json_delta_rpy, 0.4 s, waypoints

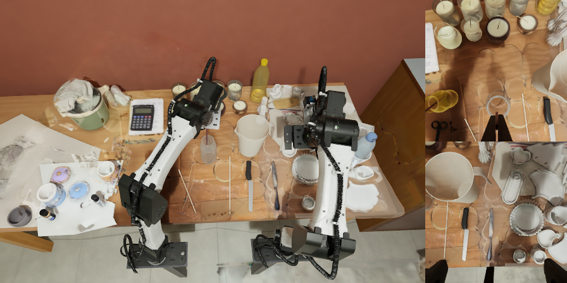R 271 -266 319, 47 -1 -88, -2 -100 0, 94. L 395 26 276, 56 -8 -82, -16 -99 -1, 3. Camera -139 13 1000, 52 0 -85, -4 -100 -2

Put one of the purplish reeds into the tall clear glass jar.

{"left": {"position": {"x": 4.5, "y": -4.2, "z": -55.8}, "rotation": {"roll": -2.1, "pitch": -4.4, "yaw": 0.3}, "grip": 0.00}}
